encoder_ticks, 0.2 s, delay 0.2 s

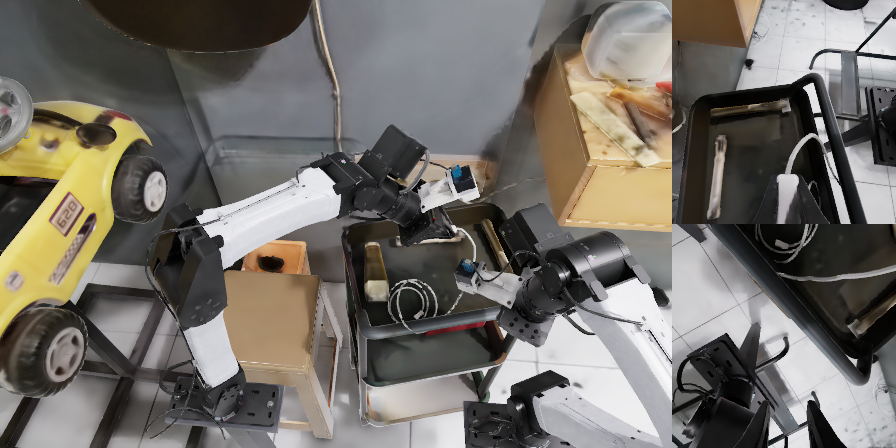R joints 26 49 61 -90 1 -38, 114 -218 189, 20 8 -98, 88 -45 14, 29. L joints -48 97 87 -38 25 24, 253 -117 230, 10 -74 -67, -99 -13 1, 12. Camera -247 -16 887, 60 11 -79, 10 -99 -6
2341,2600,2739,1025,2061,1618,29,1503,3148,3037,1619,2336,2322,12

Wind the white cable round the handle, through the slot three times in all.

2211,2569,2760,1033,2053,1646,30,1459,3107,3159,1601,2171,2148,0
